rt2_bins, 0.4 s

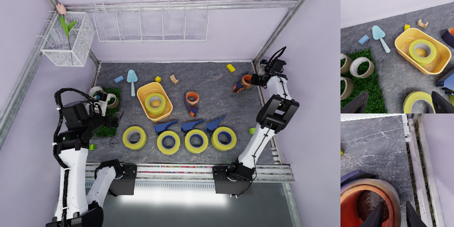R 565 -514 39, 56 -5 -83, -11 -99 -1, 31. L 265 288 233, 71 -26 -65, -33 -94 1, 91. Camera 0 0 851, 38 3 -93, 2 -100 -3

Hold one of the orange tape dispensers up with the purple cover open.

0 129 128 129 128 128 127 255 128 128 128 128 128 128 1
